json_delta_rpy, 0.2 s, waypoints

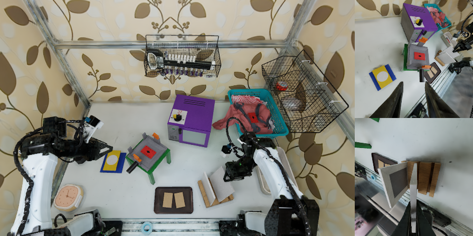R 172 -240 130, -11 42 -90, 25 -87 -44, 7. L 242 240 283, 41 -61 -67, -56 -75 34, 40. Camera -123 -40 907, 63 1 -78, 0 -100 -1

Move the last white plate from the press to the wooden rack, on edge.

{"right": {"position": {"x": 1.1, "y": -1.5, "z": -1.8}, "rotation": {"roll": -0.3, "pitch": -0.3, "yaw": 0.3}, "grip": 0.00}, "left": {"position": {"x": 0.0, "y": -0.1, "z": 0.1}, "rotation": {"roll": -0.1, "pitch": 0.0, "yaw": 0.0}, "grip": 0.43}}
